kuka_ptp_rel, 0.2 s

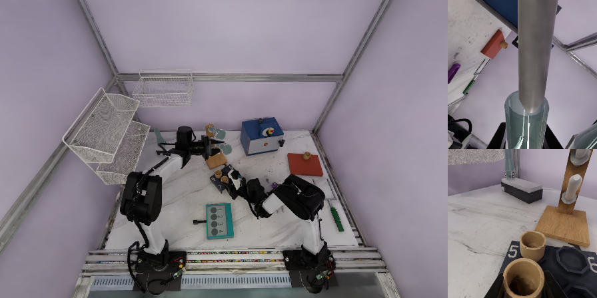R joints 41 118 37 69 -8 0, 337 34 62, 63 75 -21, 77 -64 -1, 36. L joints -13 105 73 8 59 -105, 431 55 226, 27 -94 -20, 61 0 79, 28. Camera -120 54 882, 63 -1 -78, -1 -100 1

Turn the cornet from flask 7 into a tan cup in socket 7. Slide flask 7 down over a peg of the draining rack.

R: PTP_REL {A1 0.17, A2 0.15, A3 0.07, A4 -0.02, A5 0.17, A6 0.04}
R: GRIP(23.7)
L: PTP_REL {A1 -0.03, A2 -0.16, A3 -0.16, A4 0.05, A5 -0.01, A6 -0.01}
L: GRIP(14.7)
